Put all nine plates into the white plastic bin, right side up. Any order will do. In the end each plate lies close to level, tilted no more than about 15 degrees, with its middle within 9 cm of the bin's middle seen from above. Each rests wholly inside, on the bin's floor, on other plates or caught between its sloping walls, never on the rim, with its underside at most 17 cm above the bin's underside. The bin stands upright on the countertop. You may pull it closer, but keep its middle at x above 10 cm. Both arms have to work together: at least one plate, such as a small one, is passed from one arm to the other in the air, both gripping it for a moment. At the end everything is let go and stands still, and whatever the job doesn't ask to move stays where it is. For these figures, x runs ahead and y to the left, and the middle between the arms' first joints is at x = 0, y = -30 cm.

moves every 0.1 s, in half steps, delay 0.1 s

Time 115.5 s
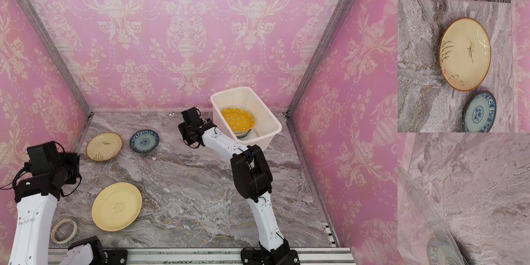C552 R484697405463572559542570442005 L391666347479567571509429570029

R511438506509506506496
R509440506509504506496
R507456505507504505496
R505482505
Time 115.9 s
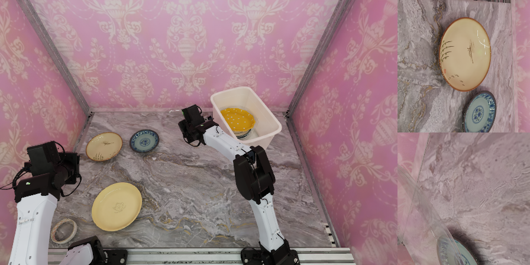C552 R484690405463569562540572444005 L391666347479567571509429570029

R506506503
R502516502
R500516502
R498514500
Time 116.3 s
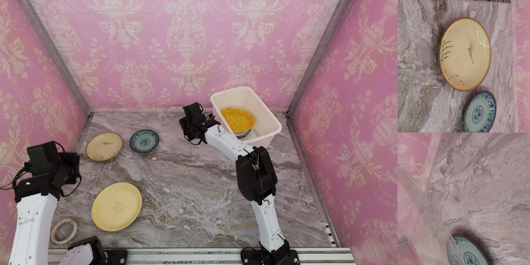C552 R485687406463568564538574444005 L391666347479567571509429570029

R498514500
R498514500
R498514500
R498514500
R498514500
R498514500
R498514500
R498512500
R498512500
R498508500
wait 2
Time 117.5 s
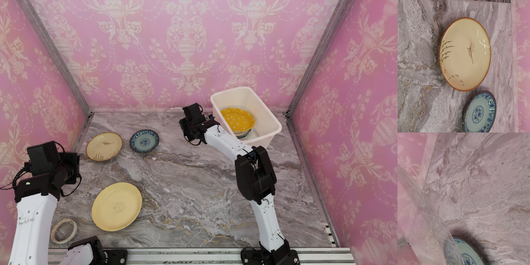C552 R485689406463568563539573443005 L391666347479567571509429570029

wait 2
R519486495498508498496
R540472493495516493496
R566444491493524493496
R591414492495532493496
R612378499498538498496
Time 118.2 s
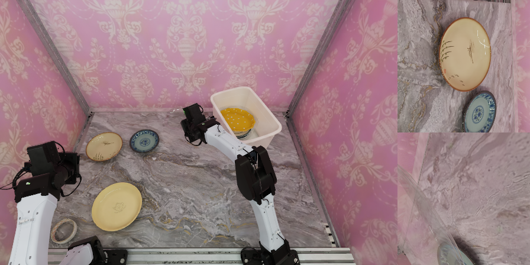C552 R490690405471573562537568437005 L391666347479567571509429570029

R587380499504530501496
R592376498506530503496
R590400494499526504496
R599418493495526503496
